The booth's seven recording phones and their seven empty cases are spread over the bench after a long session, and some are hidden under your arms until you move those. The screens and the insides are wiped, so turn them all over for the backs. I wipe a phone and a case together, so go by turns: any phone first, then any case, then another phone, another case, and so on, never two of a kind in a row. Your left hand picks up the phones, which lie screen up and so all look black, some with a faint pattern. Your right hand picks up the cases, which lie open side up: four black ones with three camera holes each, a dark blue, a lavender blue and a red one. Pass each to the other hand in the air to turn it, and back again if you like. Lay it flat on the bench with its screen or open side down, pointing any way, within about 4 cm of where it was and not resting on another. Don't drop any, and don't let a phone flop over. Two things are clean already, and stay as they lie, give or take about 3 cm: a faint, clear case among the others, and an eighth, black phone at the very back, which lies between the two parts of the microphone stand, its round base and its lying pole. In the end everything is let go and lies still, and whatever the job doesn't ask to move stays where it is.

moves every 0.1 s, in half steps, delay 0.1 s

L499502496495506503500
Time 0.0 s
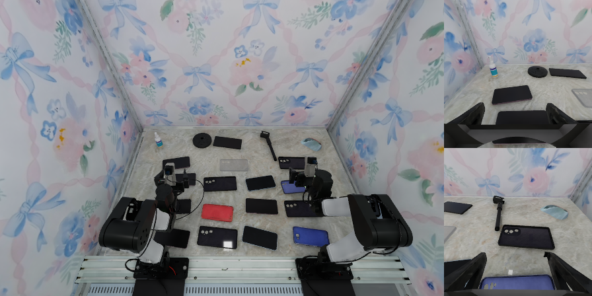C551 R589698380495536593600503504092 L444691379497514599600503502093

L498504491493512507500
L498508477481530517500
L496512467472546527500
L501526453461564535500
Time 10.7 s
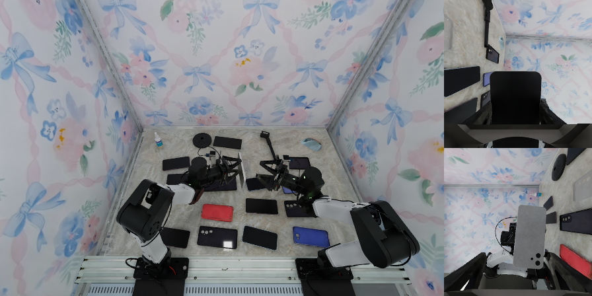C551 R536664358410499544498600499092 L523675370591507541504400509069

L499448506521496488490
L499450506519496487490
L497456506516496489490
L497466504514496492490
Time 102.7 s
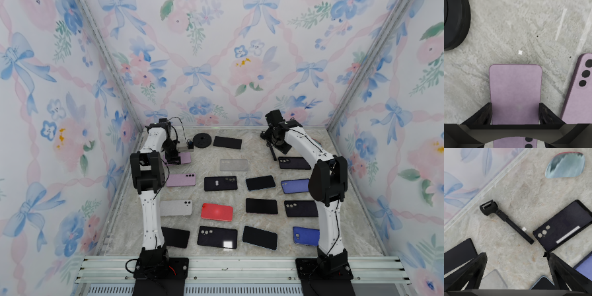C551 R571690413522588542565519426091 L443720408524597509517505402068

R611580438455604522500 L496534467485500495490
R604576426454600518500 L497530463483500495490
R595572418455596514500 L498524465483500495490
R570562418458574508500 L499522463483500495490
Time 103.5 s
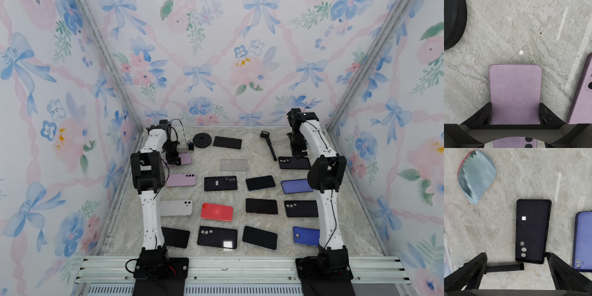C551 R595699410525596511496513401091 L442723408524597508516504401068

R505532454474504497500 L501512474487498495490
R506530456474502497500 L504506480491500496490
R506532456474500497500 L505506487493500497490
R505530460474500497500 L504504491
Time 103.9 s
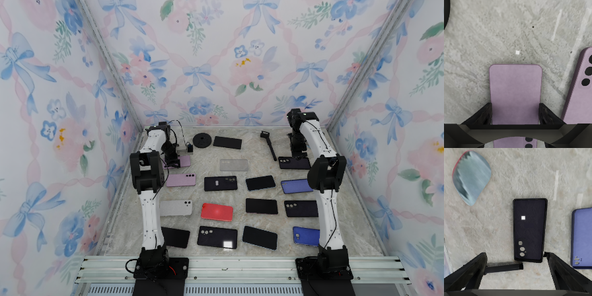C551 R595699409525597509494511401091 L442724405525597504517500401068

R504524466480500496500 L503504496
R502510476486498497500
R503496484494500499500
R503492493
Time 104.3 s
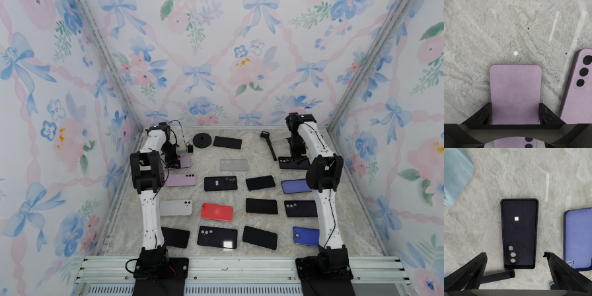C551 R595704405525597500494502400091 L443724404526596502517498401068

R503492496
R500492500
R500492502
R501490504
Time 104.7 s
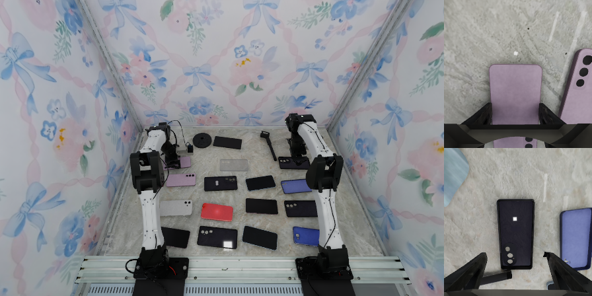C551 R595704404525597498494500400091 L443724404526596502517498401068

R502490502
R502490502
R500490502
R499488504
R501488506
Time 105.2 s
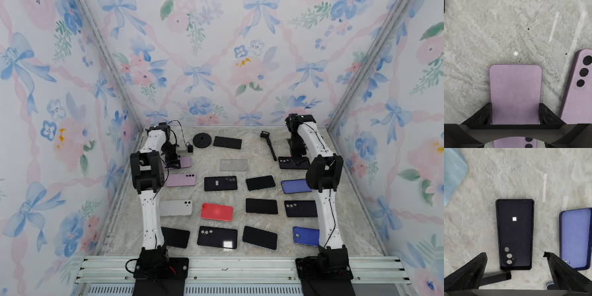C551 R595704404525597498494499400091 L443724404527596502517498401068

R501490504
R501494504
R499496504
hold
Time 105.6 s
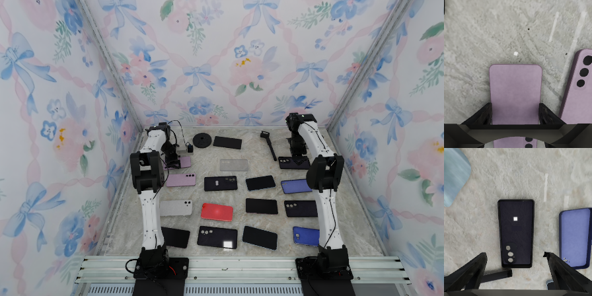C551 R595703404525597499494501400091 L443724404527596502517498401068

hold
hold
R508516501 L498494500502500502525
R514530503 L498490500502500502525
R522552502 L500482500502500502522
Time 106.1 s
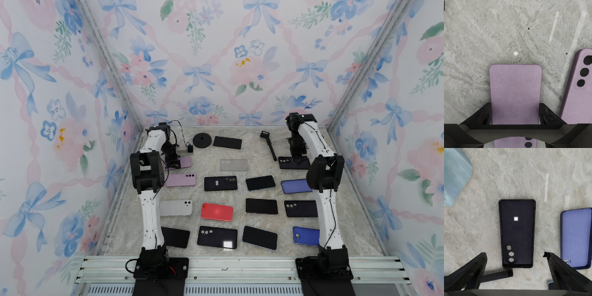C551 R595704404525597500494501400091 L442724404526597502517498401080

R529564506500498498500 L504472501
R527550509 L506438501
R518530512 L506408501
R510508514506496499500 L506404499
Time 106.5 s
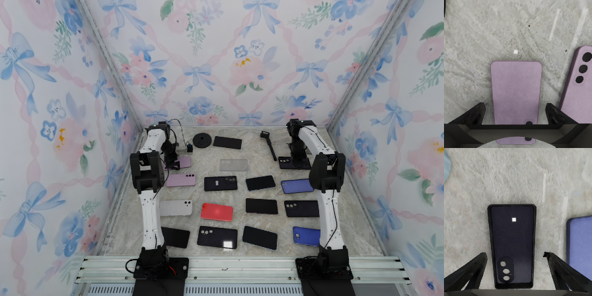C551 R598712403526597498493499400091 L441721405524597503517499401091

R505504507 L508418491
R504504501 L510452481493500495500
R504502499 L510474479493500495500
R505502497 L510488481493500495500
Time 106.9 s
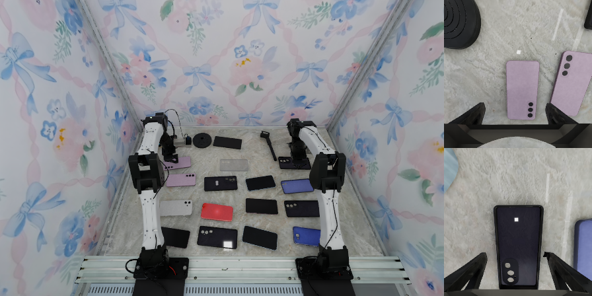C551 R598713405526597501494502400091 L441710407524597505517501401091

R505502497 L511492486495500495500
R505510497 L510490490
R504520499 L509488494
R502530498 L509488496
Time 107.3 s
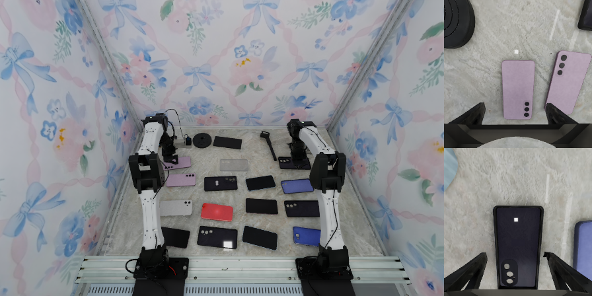C551 R599714404526597500495501400091 L441710404524597502517498401091

R502534502 L508488500
R501526504 L508488501
R501516506 L506488503
R501508506 L504490503
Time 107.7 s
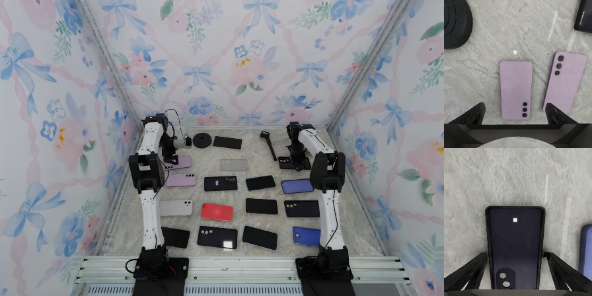C551 R599717404526597500495501400091 L442710404525597501517497401091

R500508502 L501490504
R500508498 L501492504
R500508498 L499492504
R500508498 L500494502
